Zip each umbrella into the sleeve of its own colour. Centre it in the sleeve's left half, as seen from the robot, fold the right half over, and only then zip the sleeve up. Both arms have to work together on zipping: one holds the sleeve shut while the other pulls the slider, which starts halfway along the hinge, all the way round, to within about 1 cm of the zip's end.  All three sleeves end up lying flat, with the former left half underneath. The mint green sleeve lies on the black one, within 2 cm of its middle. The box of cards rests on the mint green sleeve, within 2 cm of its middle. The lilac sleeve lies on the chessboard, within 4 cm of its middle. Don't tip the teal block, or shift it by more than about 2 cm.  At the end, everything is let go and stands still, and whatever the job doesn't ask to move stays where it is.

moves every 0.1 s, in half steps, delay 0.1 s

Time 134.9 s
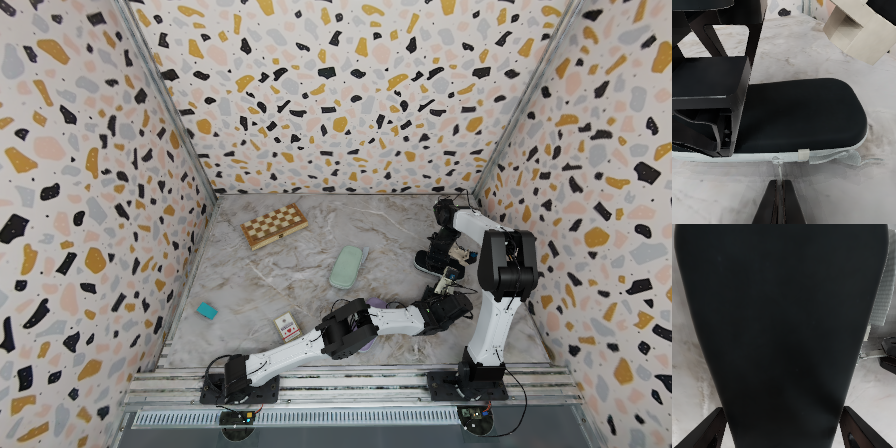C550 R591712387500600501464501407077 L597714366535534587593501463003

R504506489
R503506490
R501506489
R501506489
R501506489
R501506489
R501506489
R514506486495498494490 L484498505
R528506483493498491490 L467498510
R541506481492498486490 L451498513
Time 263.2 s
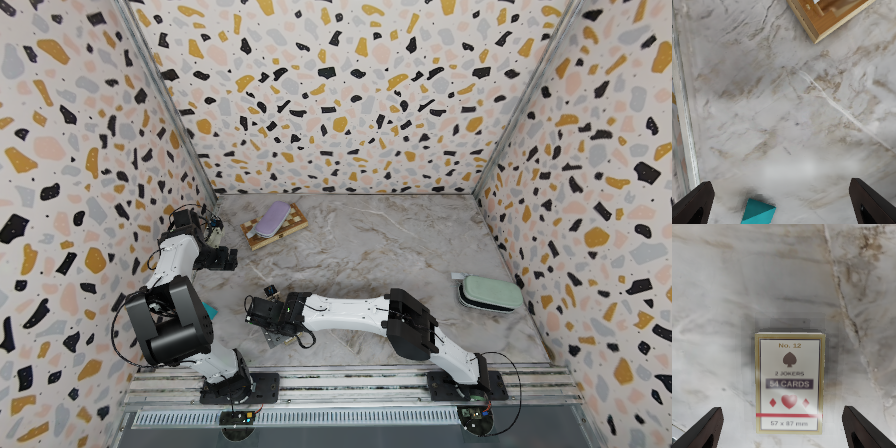C550 R466711322480594529583501556081 L416692368501593537600500498094

R500548510
R502550509
R501552512499502493500
R503554510499502493500
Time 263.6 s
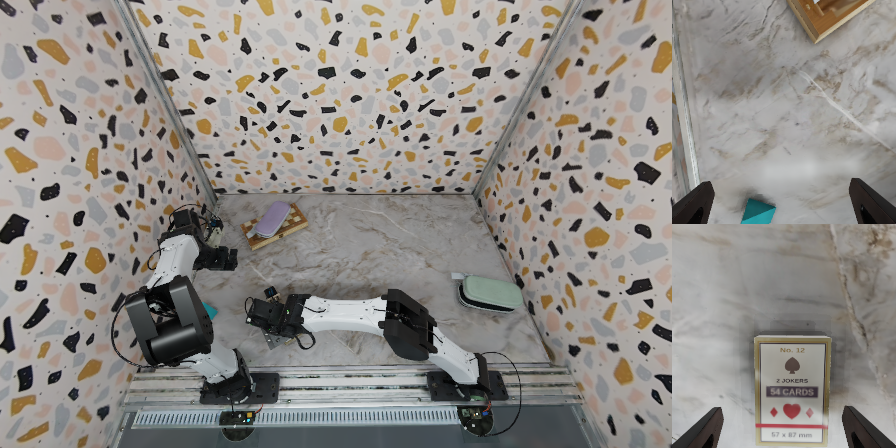C550 R466713323479593529583501556081 L416692368501593537600500498094

R506548511499502493500
R505540509
R505534506
R505534506499500493500
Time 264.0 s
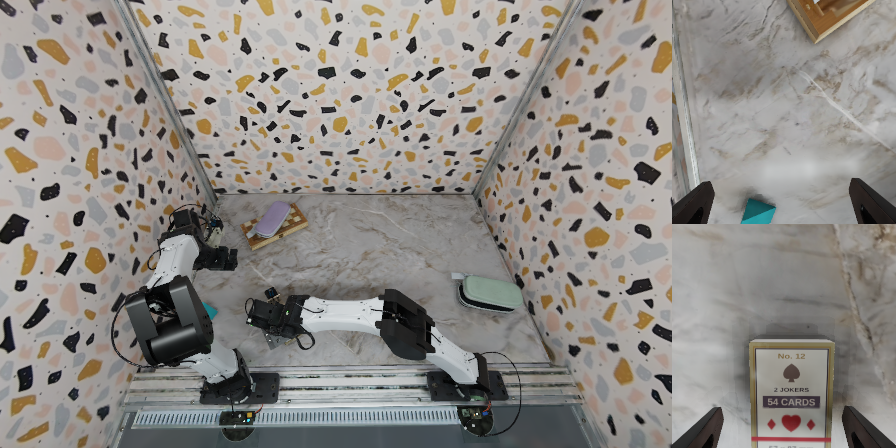C550 R466715323480594529583501555081 L416692368501593537600500498094

R507534505499500493500
R507534505499500493500
R507530505
R504520505
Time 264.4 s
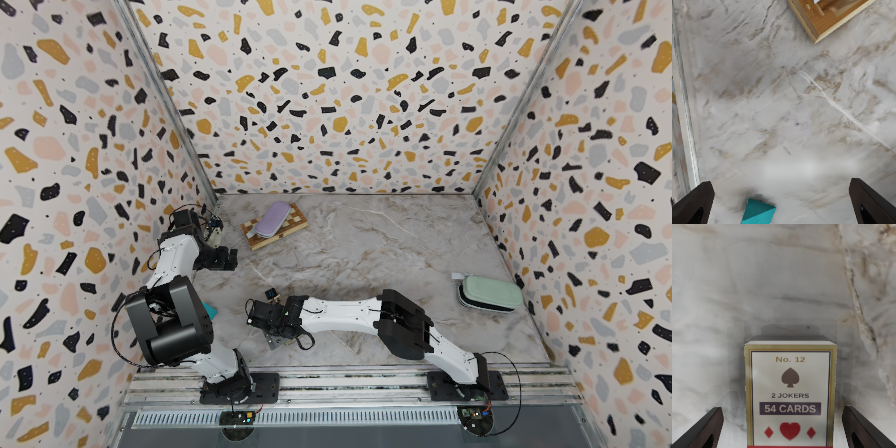C550 R466717323481594529583500555081 L416692368501593537600500498094

R500506503
R498500501
hold
R498496501
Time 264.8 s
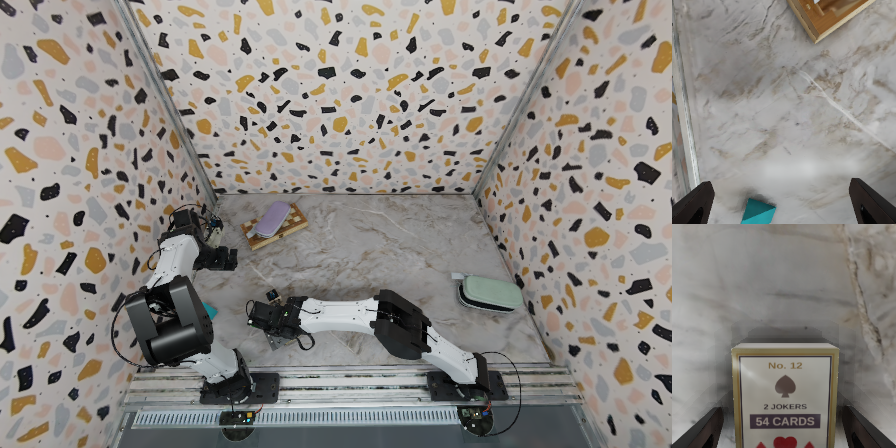C550 R467720324483594528583499555081 L416692368501593537600500498094

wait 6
R498498501501500502460
R498498501501500502460
R498498501501500502460
R500498500500500500460
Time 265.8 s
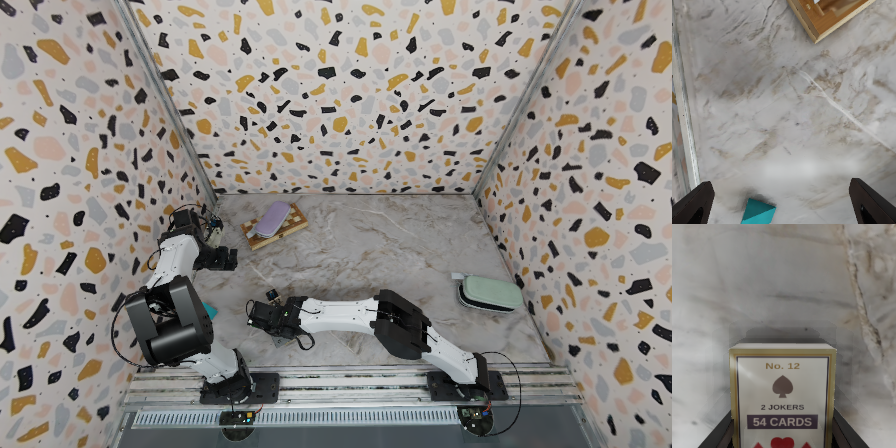C550 R466720324482594529583499555057 L416692368501593537600500498094

R500498500500500500460
R500498500500500500460
R500484500
R500472500
R508444501
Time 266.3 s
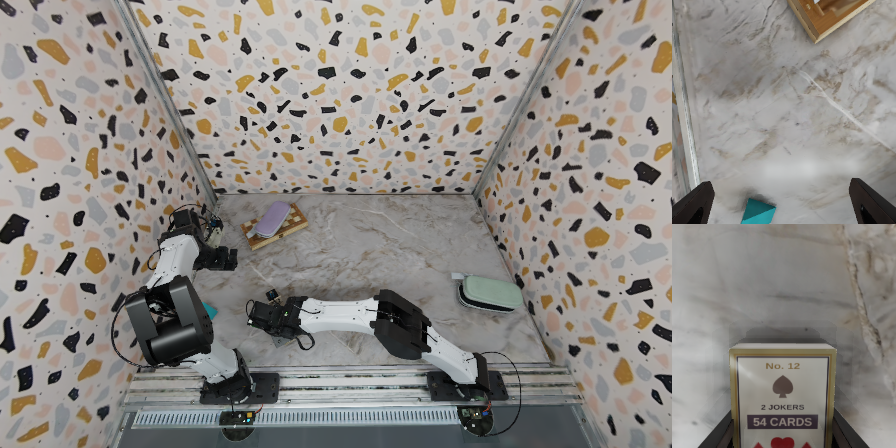C550 R467720324483594529583498555057 L416692368501593537600500498094

R512416503
R539412508500512503490
R561406513502522506490
R570412514502528509490
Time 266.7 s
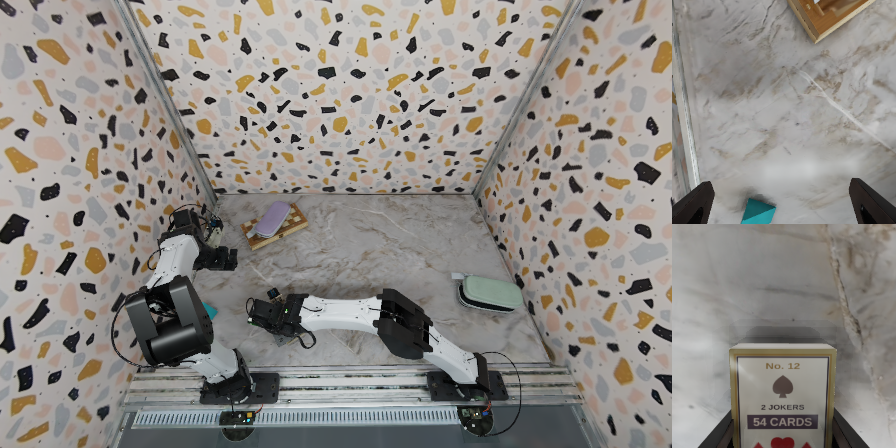C550 R469717324486595528583496555057 L416692368501593537600500498094

R579430517502532506490
R582450517502534506490
R592464517501534504490
R567466514502528506490
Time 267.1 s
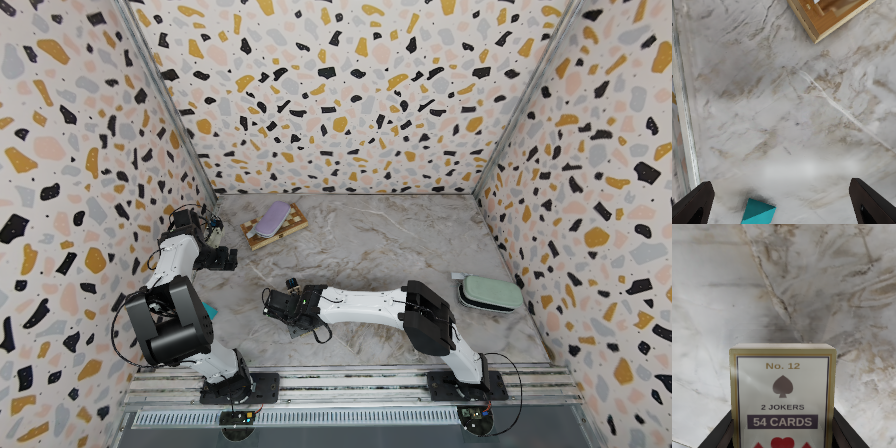C550 R482708326490595530590496543057 L416692368501593537600500498094

R561458516505528509490
R561456516505530509490
R581458515503532508490
R562460515503526508490
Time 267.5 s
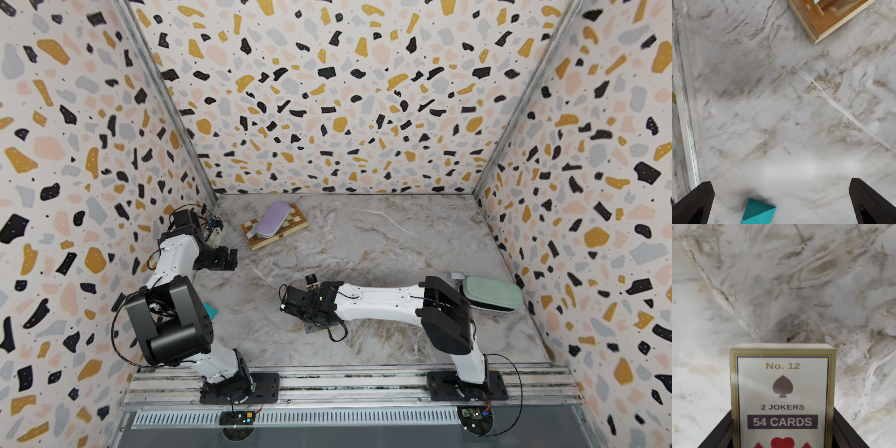C550 R493707329494595531595496531057 L416692368501593537600500498094

R566460517503528508490
R571462513503528508490
R588464512504532505490
R568464512504526505490
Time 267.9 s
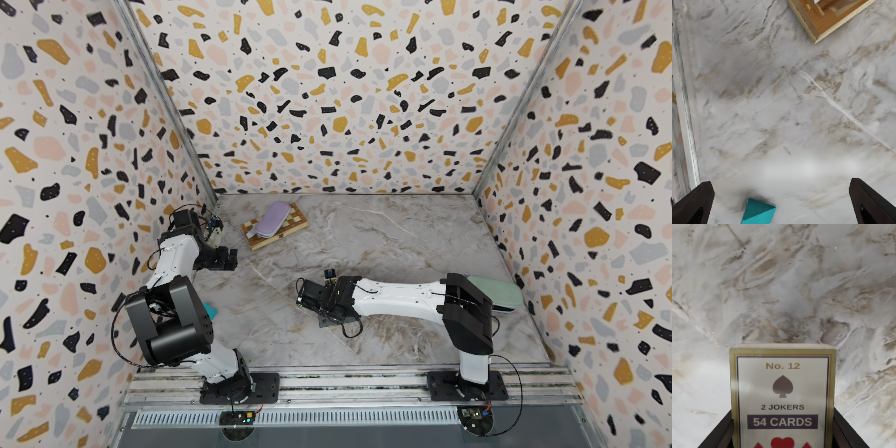C550 R504704331497595532598497519057 L416692368501593537600500498094

R567464514504528505490
R574468510502528503490
R594470510501532502490
R575470508504526502490
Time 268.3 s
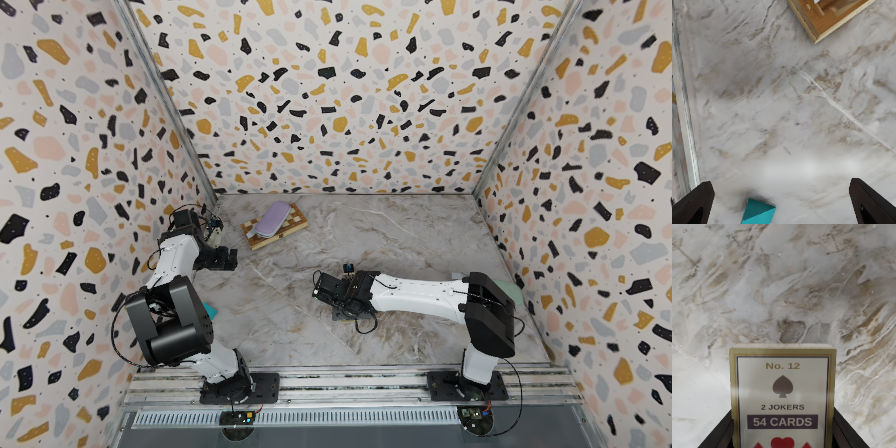C550 R514701334500594533600498506057 L416692368501593537600500498094

R575468508504526502490
R579470507503526500490
R593472508500530500490
R577474508500526500490
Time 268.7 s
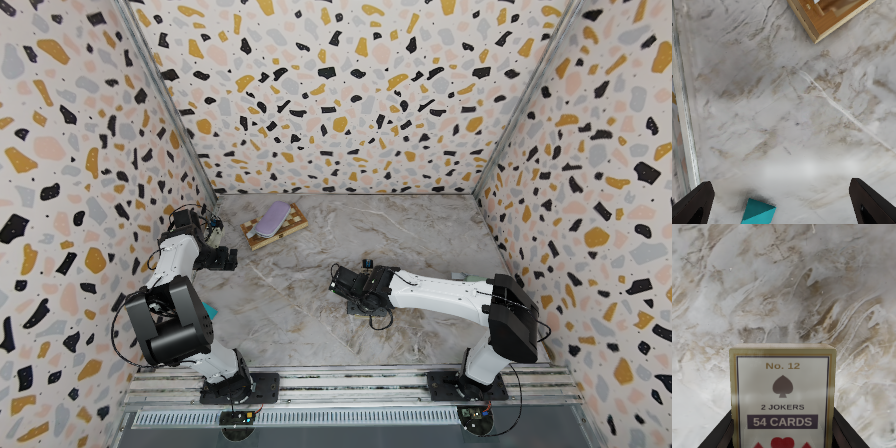C550 R523698336502594534600499496057 L416692368501593537600500498094

R578474505502526499490
R582476501502526499490
R596476503502530499490
R580478501502524499490
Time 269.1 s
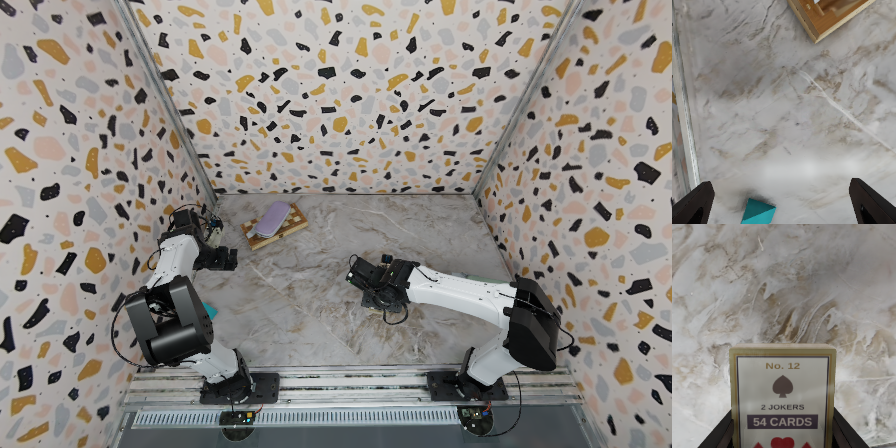C550 R536695339507594533598500481057 L416692368501593537600500498094

R578478502500524497490
R581482500500524497490
R595480501499530498490
R580482498499524498490
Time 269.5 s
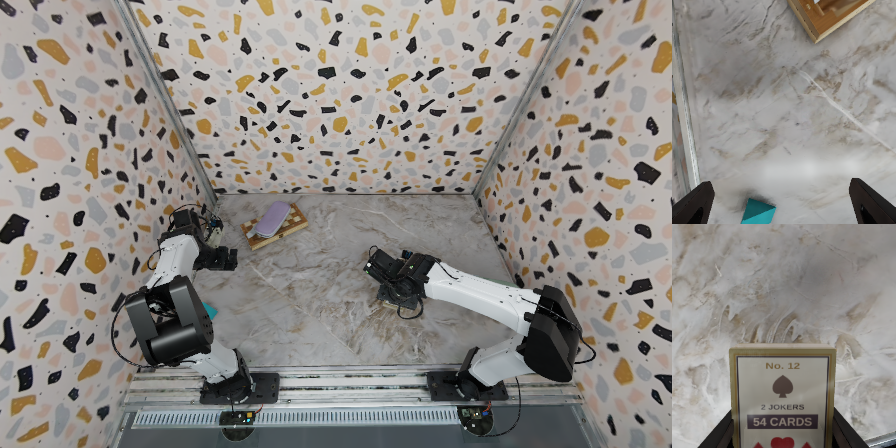C550 R548692342511594533595500468057 L416692368501593537600500498094

R576482496499522498490
R580486495498522497490
R594484497498526497490
R573486493498520497490
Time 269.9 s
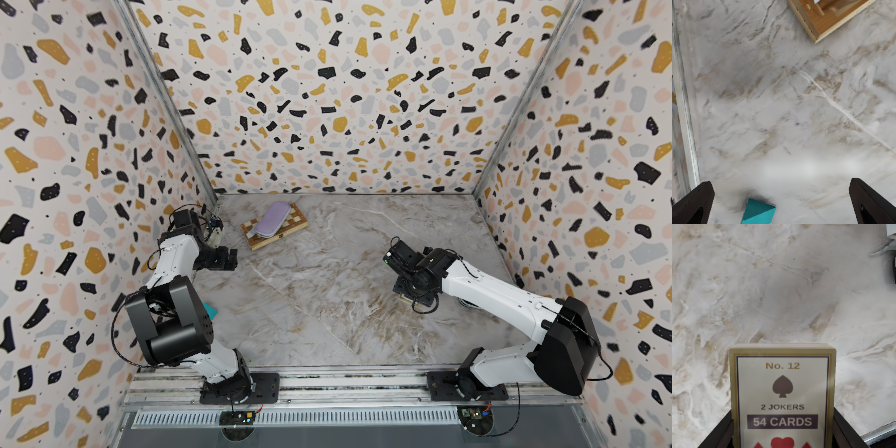C550 R560690345515594531589501455057 L416692368501593537600500498094

R571486493498518497490
R575490492496518498490
R592490497496524498490
R571490493497516500490
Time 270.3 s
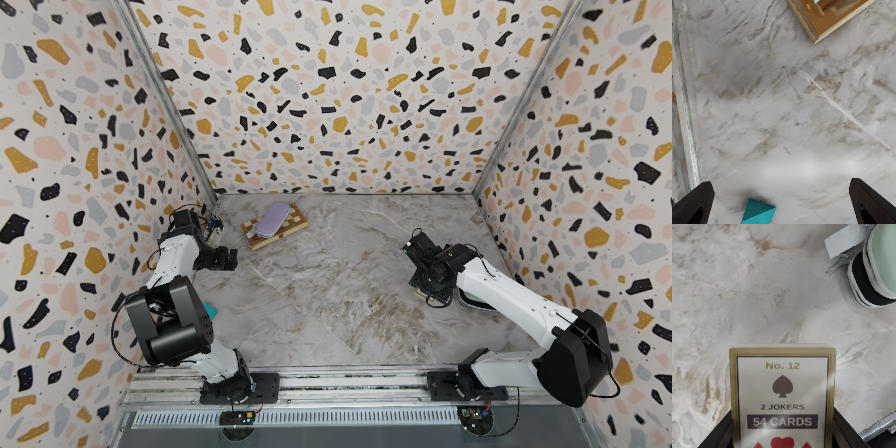C550 R570688347519594530583500445057 L416692368501593537600500498094

R564492491497516500490
R567496491496518501490
R578496495496524501490
R582496497496526501490
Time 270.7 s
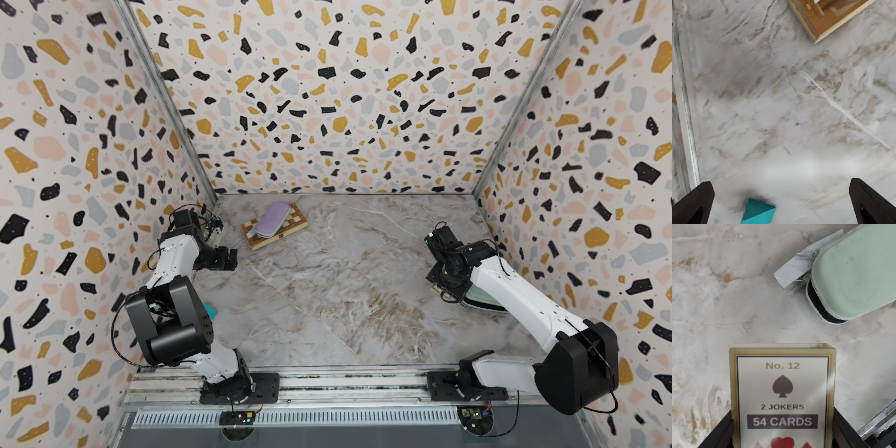C550 R585687349525593526573499432057 L416692368501593537600500498094

R577498498497524502490
R578498499498526504490
R578500505501524504490
R577504511501522504490
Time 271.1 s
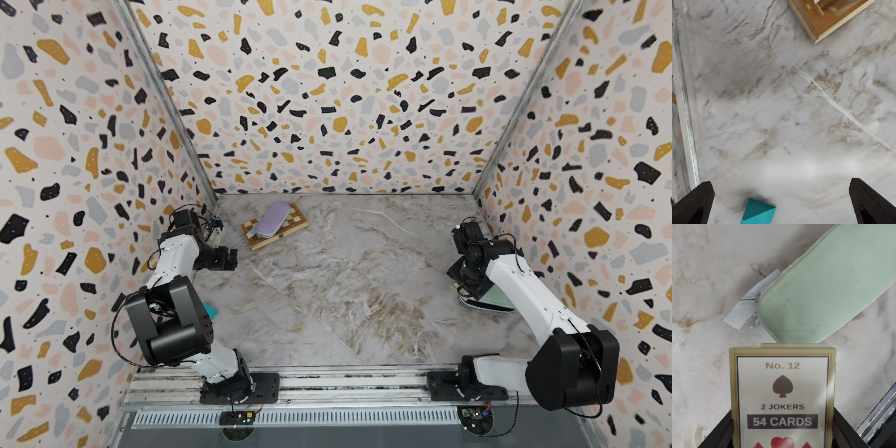C550 R601687349530593519559497420057 L416692368501593537600500498094

R572504517501520504490
R549500517502512503490
R540494522505510503490
R536490520508508504490
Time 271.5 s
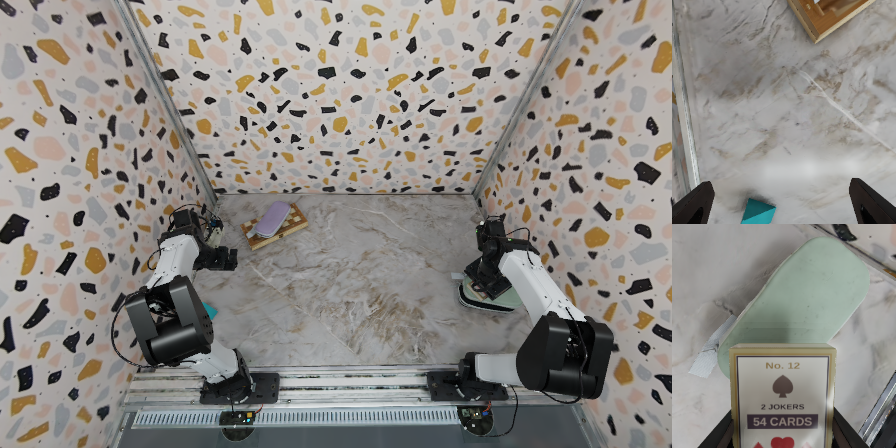C550 R613689350532594512548495412057 L416692368501593537600500498094

R536492520508508504490
R534494517505508503490
R525492519505504503490
R515490519508502504490
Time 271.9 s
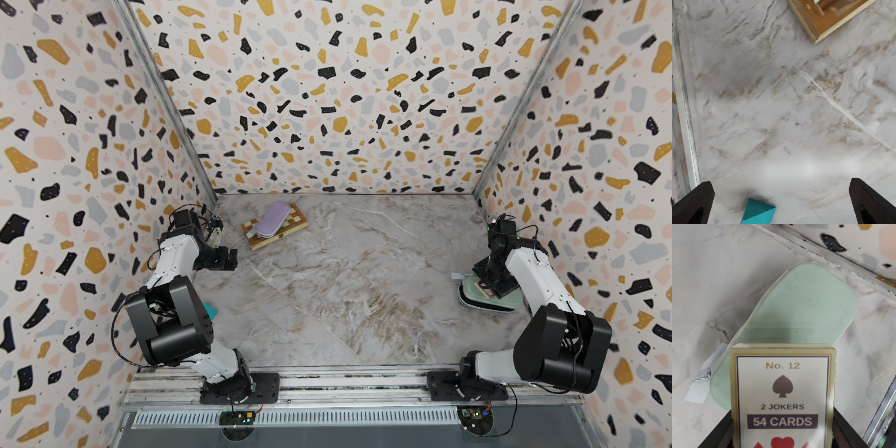C550 R619690351533594511543496410057 L416692368501593537600500498094

R511490517508502504490
R508490514507502502490
R511492514505504503490
R514492514505504503490
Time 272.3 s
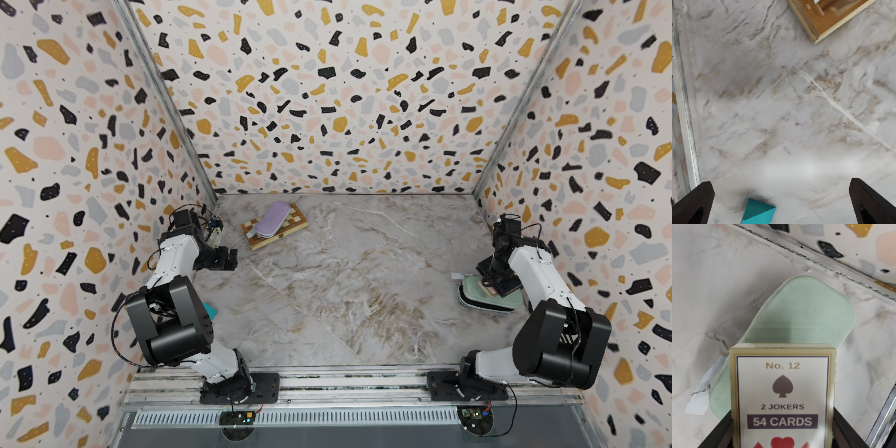C550 R623690352533594511541496409057 L416692368501593537600500498094

R517490515505506503490
R510490513507502502490
R503488513507500502490
R497488512507500502490
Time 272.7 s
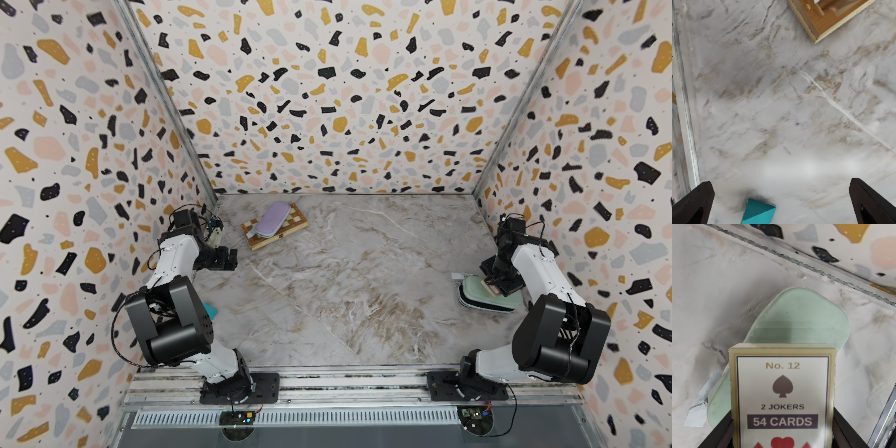C550 R625691352533594509538496408057 L416692368501593537600500498094

R496490511505500503490
R497490510505500503490
R496490511505500503490
R496490508
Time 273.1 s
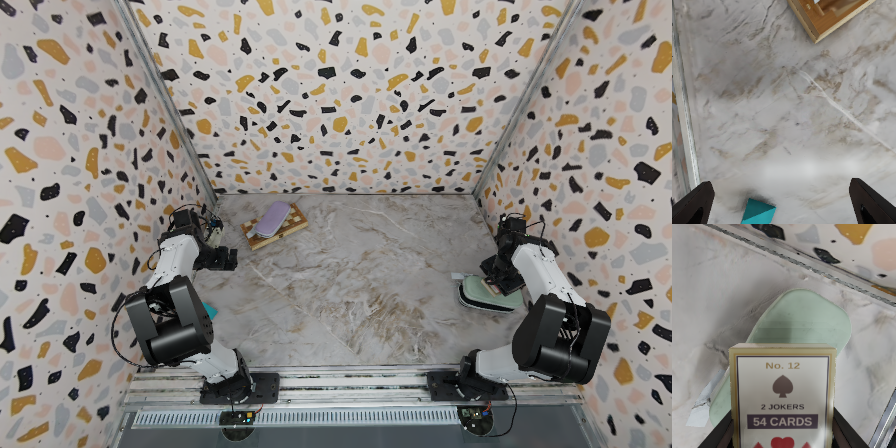C550 R626690353533594510538497408057 L416692368501593537600500498094

R498494504
hold
hold
hold
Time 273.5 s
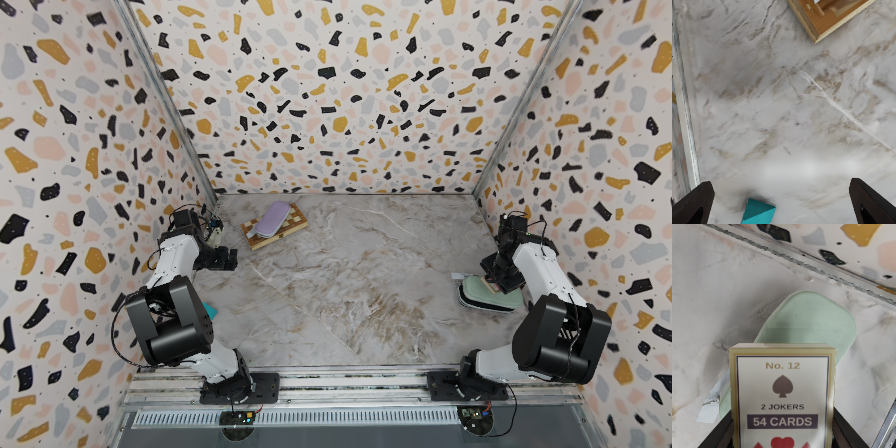C550 R625689354532594512538499408057 L416692368501593537600500498094

hold
R500510497
R503518500
R506532501
R507544499
R505550496
R502538499
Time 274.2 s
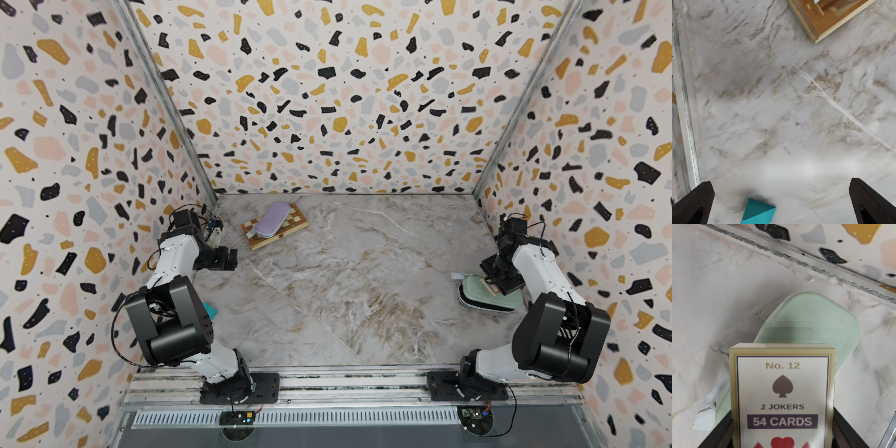C550 R626691354532594512537499407057 L416692368501593537600500498094

R502530503
R502528503
R502532499
R500530497
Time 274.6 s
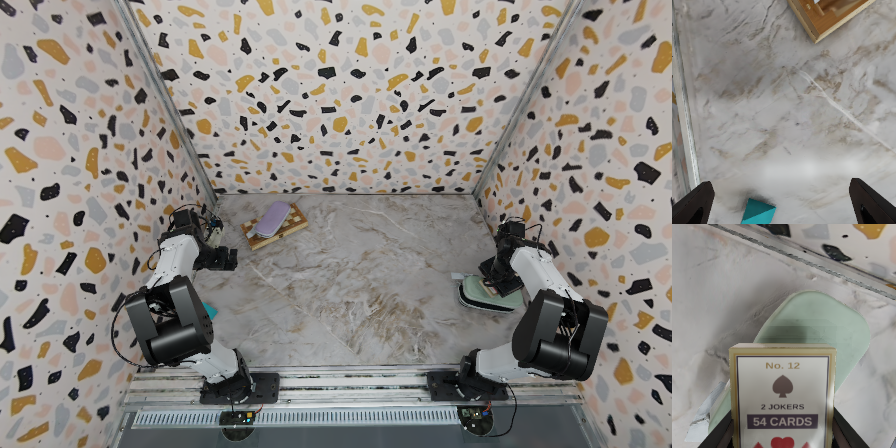C550 R626695354532594512537499407057 L416692368501593537600500498094

R500528497
R499528498
R499528496
R499526496
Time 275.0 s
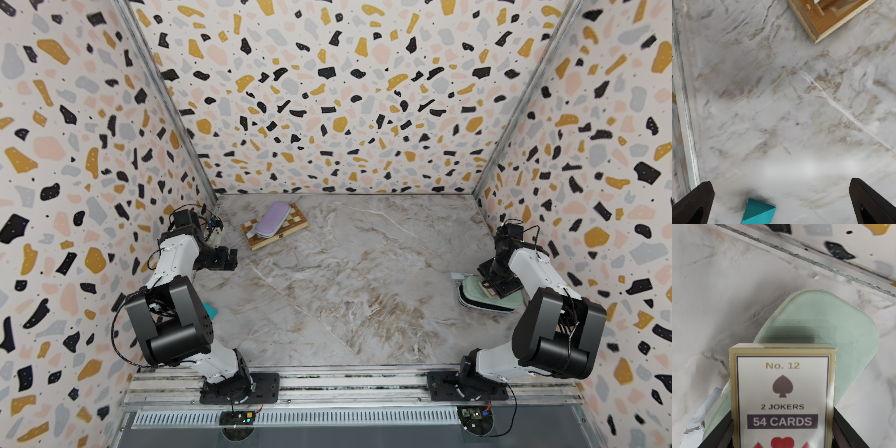C550 R627697355532594512537500407057 L416692368501593537600500498094

R499520496
R499516496
R498516494
R498516494
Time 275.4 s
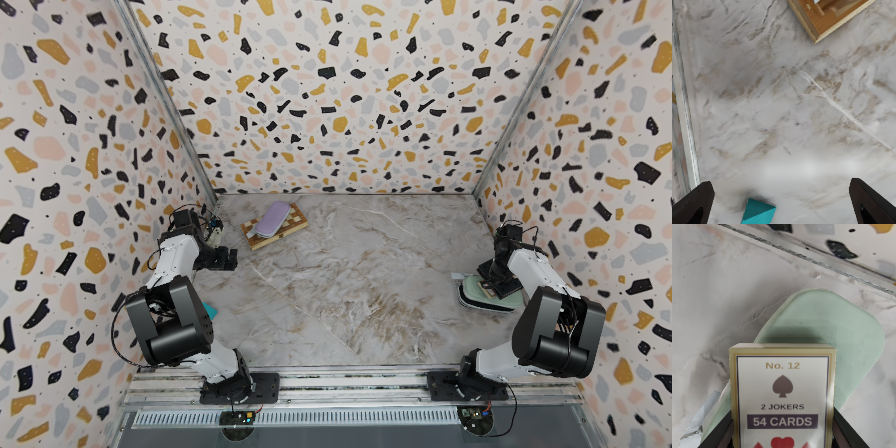C550 R627698355532594513537500407057 L416692368501593537600500498094

R498516494
R498512494
R498508497
R498508497
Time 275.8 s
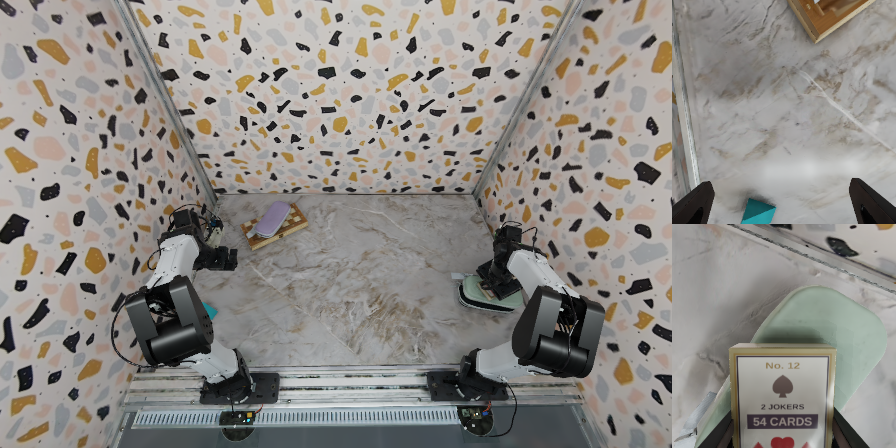C550 R627699354532594512538499407057 L416692368501593537600500498094

R498502497500498500522
R498498497500500500522
R498496497500500500520
R496494495
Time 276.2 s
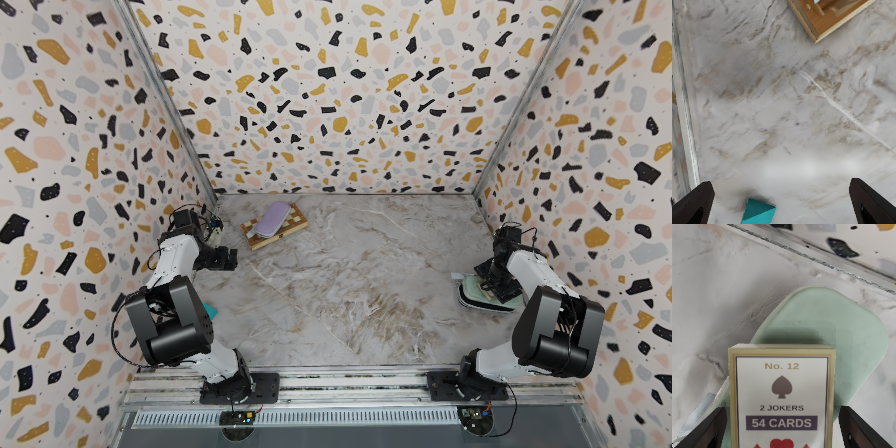C550 R627700354532594513538499408077 L416692368501593537600500498094

R493482495
R493472495
R489448493
R488426494
R483410485503500500505
R475408471503500500505
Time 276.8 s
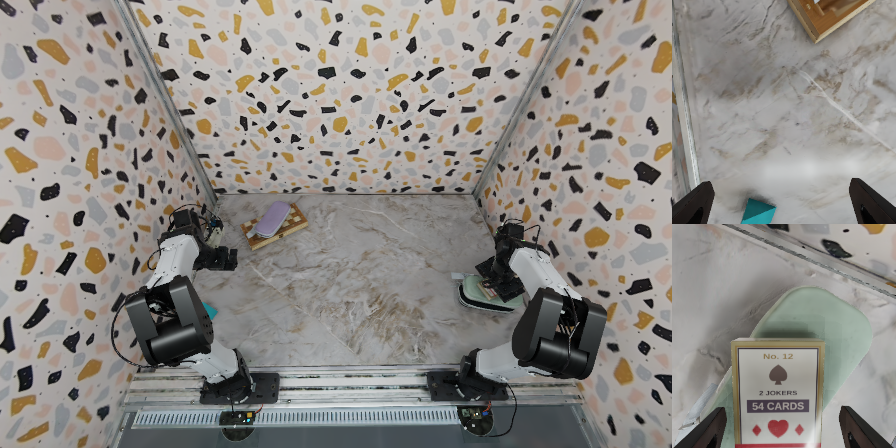C550 R626695354532594512538498408078 L416692368501593537600500498094

R466420448500502500511
R461430434498502501509
R467444439496504501509
R475454449
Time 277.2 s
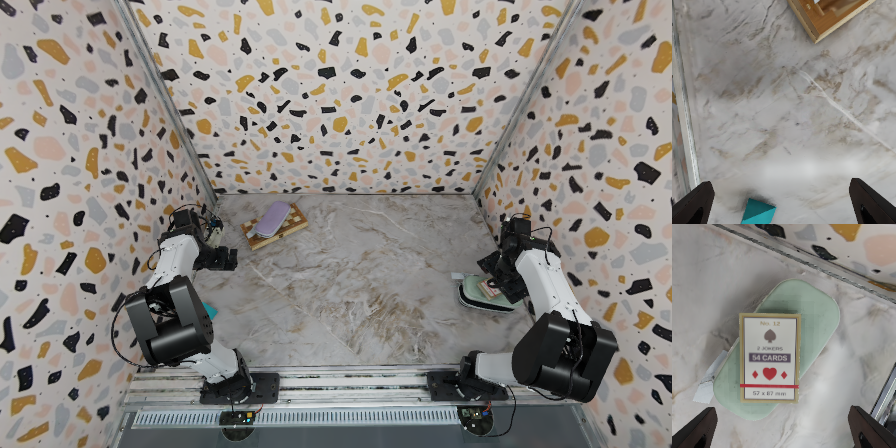C550 R622684348532594514540500408091 L416692368501593537600500498094

R485468468
R491476479
R496478488
R498478494
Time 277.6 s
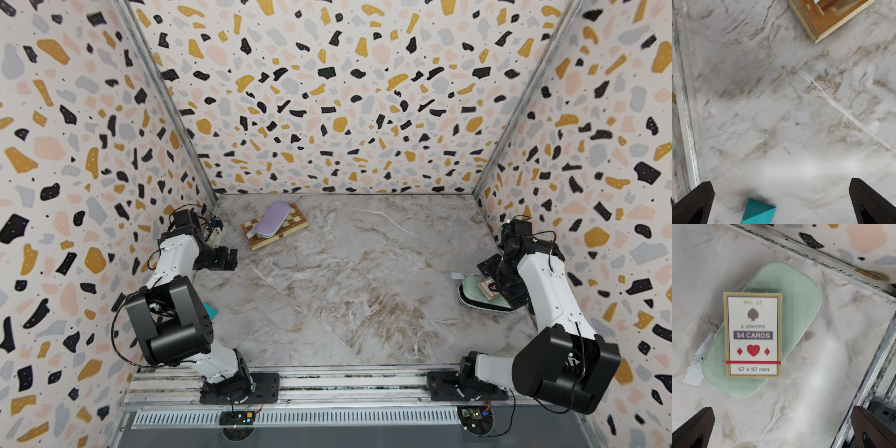C550 R620682344531595511539498408093 L416692368501593537600500498094

R499478496505502496500
R499476496505502496500
R500480497505502496500
R502486499
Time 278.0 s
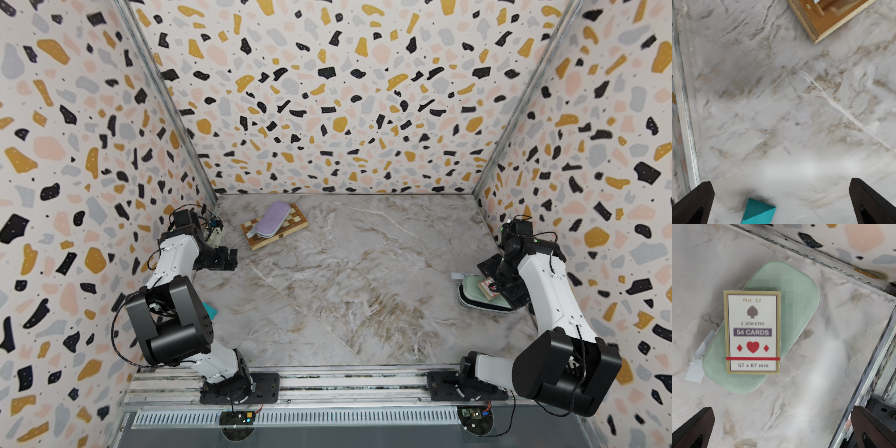C550 R619681343531594511539498408093 L416692368501593537600500498094

R503496498
hold
hold
hold
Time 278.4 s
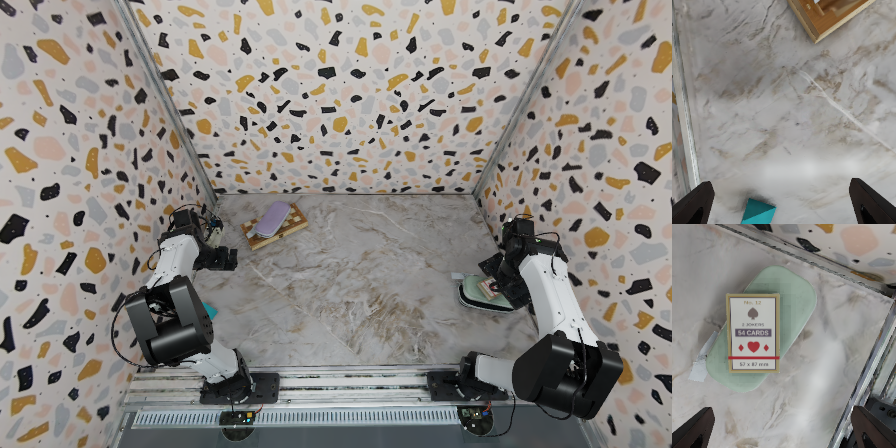C550 R620679343532594512538499407093 L416692368501593537600500498094

hold
hold
hold
hold
